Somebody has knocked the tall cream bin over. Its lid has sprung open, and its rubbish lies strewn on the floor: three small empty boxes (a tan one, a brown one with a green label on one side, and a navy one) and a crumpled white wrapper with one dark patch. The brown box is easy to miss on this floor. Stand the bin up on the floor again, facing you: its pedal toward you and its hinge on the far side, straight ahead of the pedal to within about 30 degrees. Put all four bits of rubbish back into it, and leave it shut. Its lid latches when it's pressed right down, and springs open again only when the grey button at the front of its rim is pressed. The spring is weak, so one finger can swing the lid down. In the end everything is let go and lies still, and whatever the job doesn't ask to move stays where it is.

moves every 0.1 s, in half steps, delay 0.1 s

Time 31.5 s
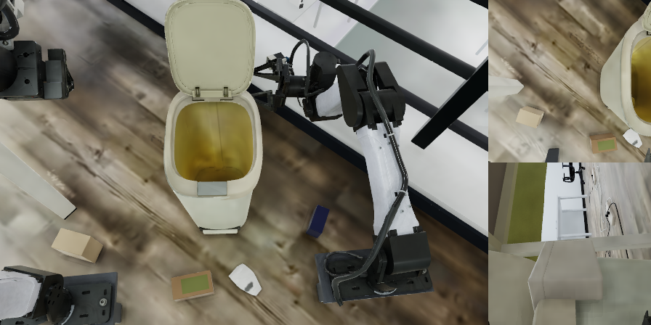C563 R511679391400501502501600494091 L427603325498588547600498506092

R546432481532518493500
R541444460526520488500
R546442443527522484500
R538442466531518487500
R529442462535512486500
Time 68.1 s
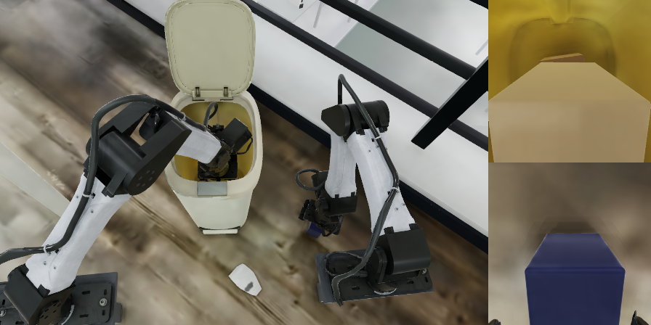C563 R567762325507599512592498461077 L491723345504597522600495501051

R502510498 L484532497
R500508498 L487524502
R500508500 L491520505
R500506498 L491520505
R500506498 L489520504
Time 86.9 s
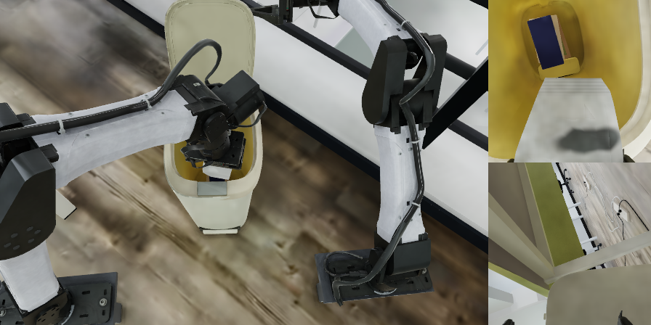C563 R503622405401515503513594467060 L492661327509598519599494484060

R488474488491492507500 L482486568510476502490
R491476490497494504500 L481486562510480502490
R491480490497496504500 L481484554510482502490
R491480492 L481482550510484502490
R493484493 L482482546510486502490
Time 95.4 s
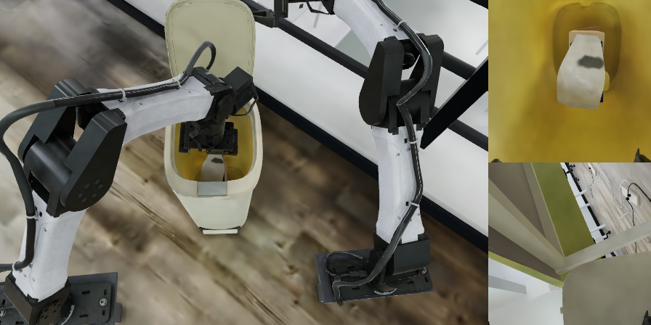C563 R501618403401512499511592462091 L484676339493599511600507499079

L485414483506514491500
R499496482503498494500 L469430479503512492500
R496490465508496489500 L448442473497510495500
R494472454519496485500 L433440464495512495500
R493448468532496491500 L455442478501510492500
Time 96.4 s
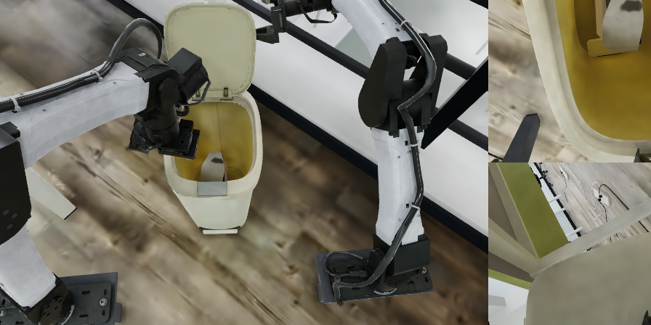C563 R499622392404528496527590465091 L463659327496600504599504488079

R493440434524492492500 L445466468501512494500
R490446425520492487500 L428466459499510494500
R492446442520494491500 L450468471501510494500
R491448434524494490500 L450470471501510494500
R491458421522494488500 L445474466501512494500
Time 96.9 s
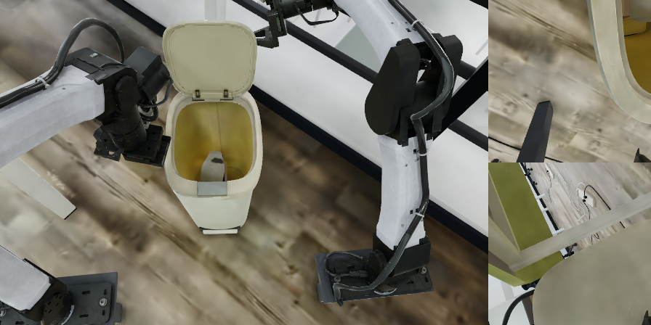C563 R497619383407536495536589473091 L452656321498600501599502484079

R489460409523492484500 L430472460501510494500
R491458432522494490500 L450472471503510494500
R493466432522494488500 L450476471503510494500
R496480426519494485500 L443480464501510496500
R492488417521494481500 L430480458501510496500
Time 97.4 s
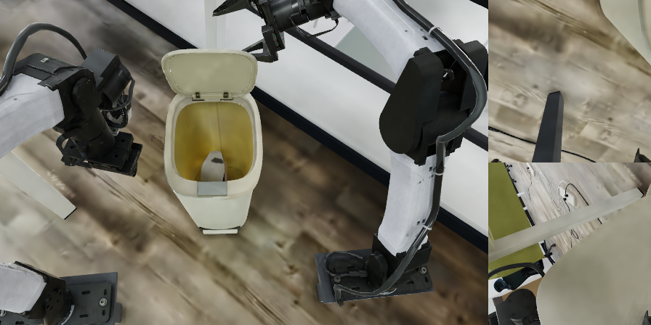C563 R494619370412546494547587483091 L440653315499600499598501481079

R495480436520496487500 L452480470505510497500
R496484439520496487500 L452482470505512497500
R499496437521496483500 L444484462502510498500
R497506424520496479500 L430482456504510499500
R498496443518496487500 L453484468506510499500
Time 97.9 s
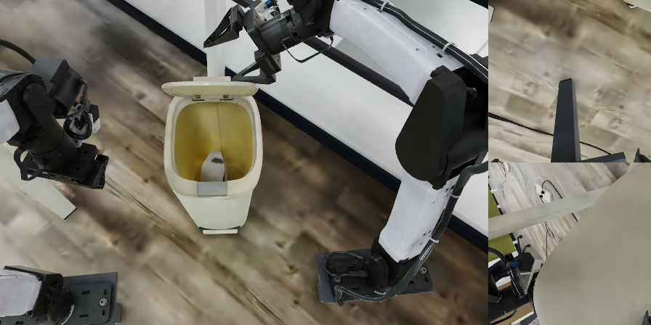C563 R492623356418558494558581493091 L426651307499600497598500480079

R499502447519498485500 L478488484506512499500
R500516443521498483500 L493492493502510498500
R497528433520496479500 L497494493
R497534433520496477500 L499494496
R500540441520496477500 L501494496
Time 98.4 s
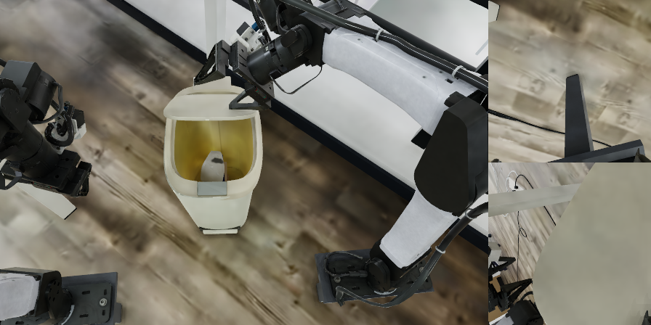C563 R489630344427568497568573504091 L422650305500600498597500476079

R501544445520498477500 L499494496
R502550452522498477500 L501494496
R501554456522498477500 L500496498
R503558460520500477500
R506534477515502482500
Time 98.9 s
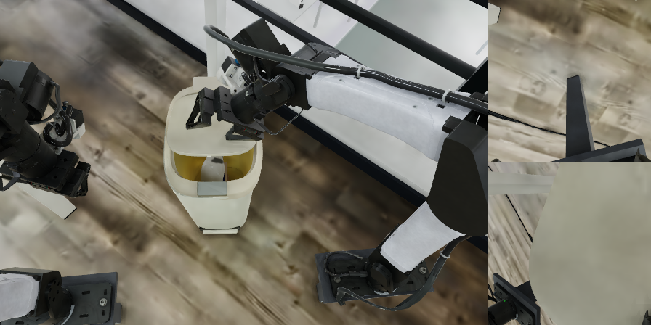C563 R486646331439580502579559518091 L422650305500600499597500475079

R507536483515502484500
R504544487517502483500
R505548483515502482500
R507554485513502482500
R506562491511502482500
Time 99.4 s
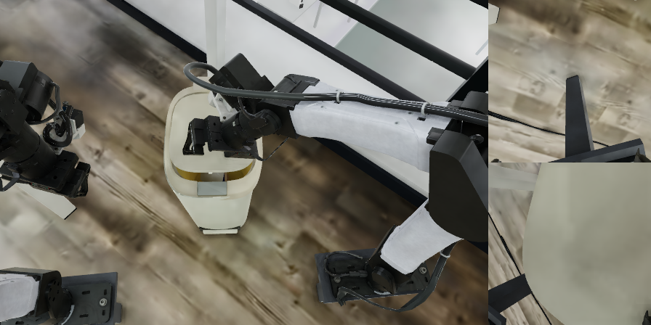C563 R484654326446584508583551525091 L422650304500600499597499475079

R505576493512502480500
R505582495512500478500
R511556498509502483500
R512530500504502489500
R514522502501502492500
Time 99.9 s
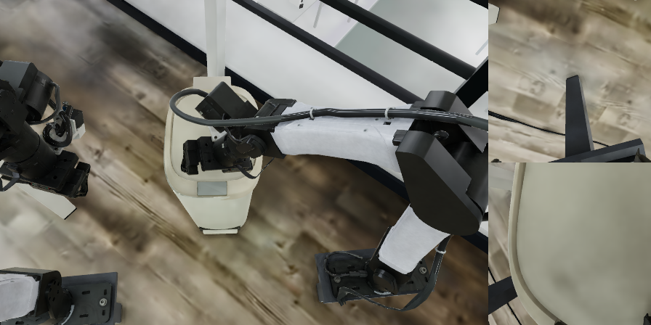C563 R483665325454588513586541530091 L422650304500600499597499475079

R514522502499502492500
R514524500499502492500
R514524500499502492500
R514494502499502492500
R514464500499502492500
R511434504501504494500
R502404511506504501500
R493378517509504508500
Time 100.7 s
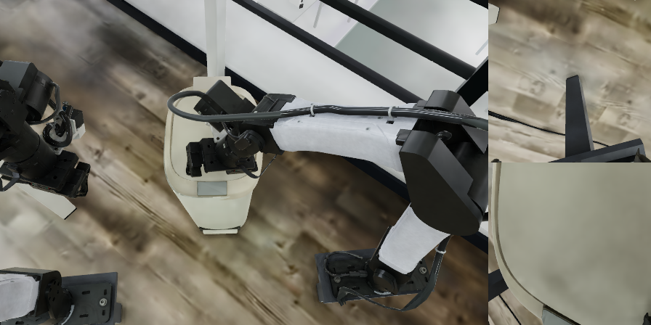C563 R486664323461592509589535528091 L422650304500600499597499475079

R489366518512502512500
R489382518512502514500
R495398517512502512500
R502410513509502510500
R504412513509504510500
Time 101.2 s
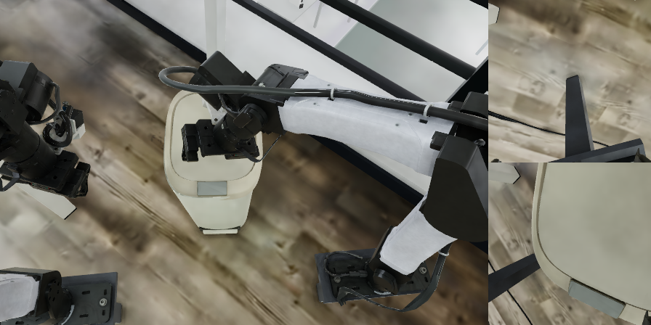C563 R486649323461591509589535528091 L422650304500600499597499475079

R502414514510504510500
R500420512510502512500
R502428513510502510500
R504432511509502510500
R504432513509504510500
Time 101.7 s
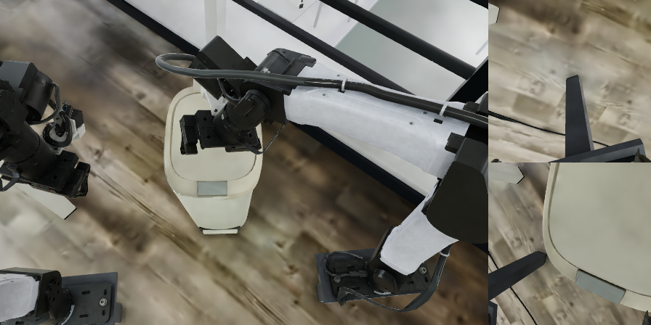C563 R486642323461591509589535529091 L422650304500600499597499475079

R504432513509504510500
R506434513509504510500
R506440513509504510500
R506446513509504510500
R506450511509504510500
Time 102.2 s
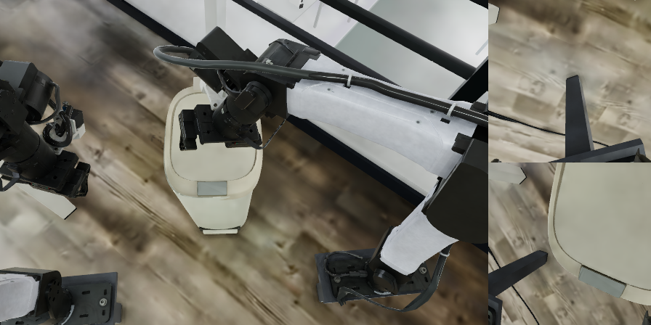C563 R486639323460591510589535529091 L422650304500600499597499475079

R506452511509504510500
R506452511509504510500
R504458511507504507500
R503474509505502505500
R503494505
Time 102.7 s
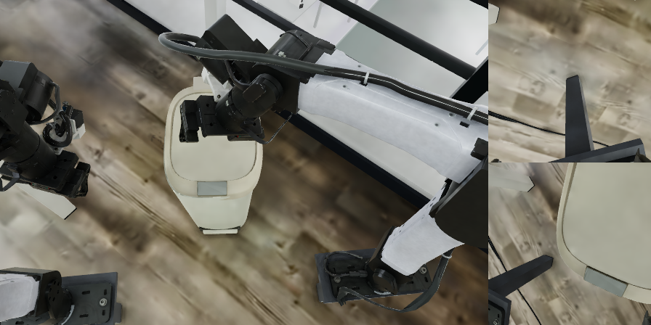C563 R486632325456589513588538529091 L422650304500600499597499475079

R502504500
R502504500
R502504500
R500504498
R500504498
R500504498
R500504498
R500504498
R500504498
R500504498
R502504498
R502504498
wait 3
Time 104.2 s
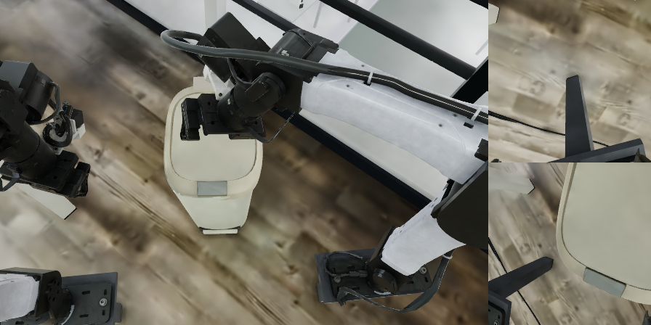C563 R487633325457589514588538529091 L422650304500600499597499475079

hold
hold
hold
hold
hold
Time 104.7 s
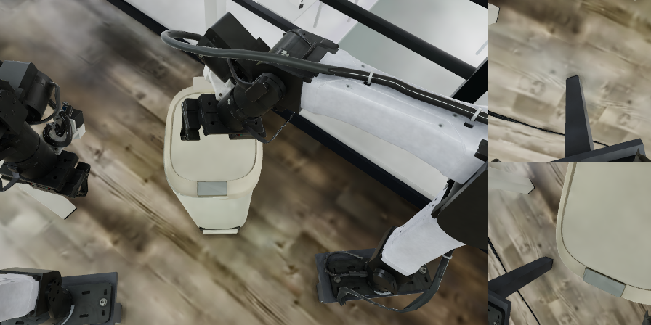C563 R487633325457589514588538529091 L422650304500600499597499475079

done
